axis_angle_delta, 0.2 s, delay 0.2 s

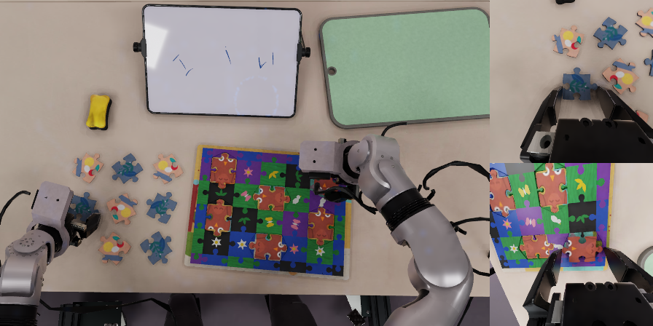R 329 -150 28, 1 29 -96, 99 -12 -3, 67. L 276 305 12, 53 -16 -83, -27 -96 1, 56. Camera 151 -1 859, 24 0 -97, -2 -100 -1

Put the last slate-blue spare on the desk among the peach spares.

right position: 0.2 0.4 0.3; rotation: 0.18 -0.73 0.66 1.2; gripper: 6.1
left position: -0.1 0.3 0.0; rotation: 0.67 0.22 0.71 0.5; gripper: 5.0
